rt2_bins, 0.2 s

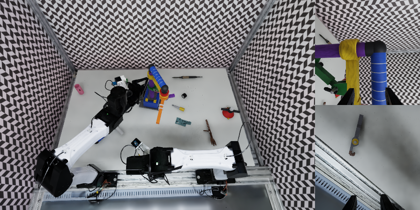R 61 21 199, 34 7 -94, 68 -71 19, 33. L 375 49 325, 80 -59 -11, 4 -14 99, 42. Camera -92 19 943, 49 -3 -87, -3 -100 2

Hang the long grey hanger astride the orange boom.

0 131 140 112 127 141 119 168 127 130 127 130 128 128 140
